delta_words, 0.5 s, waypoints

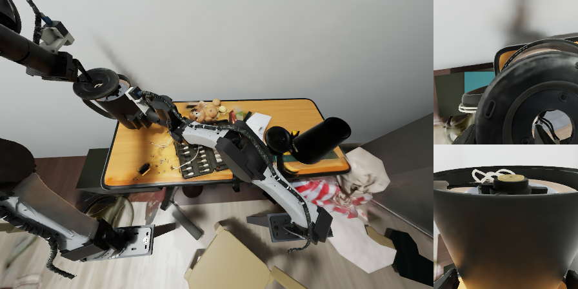R -305 448 375, -91 5 41, 41 0 91, 93. L -411 327 378, 3 90 43, 100 0 -7, 49. Camera 562, 3 90 44, 100 -4 0

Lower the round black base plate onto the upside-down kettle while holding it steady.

R right 0 tipaway 0 close 2 L right 9 down 14 away 13 tipnear 2 ccw 1 close 43
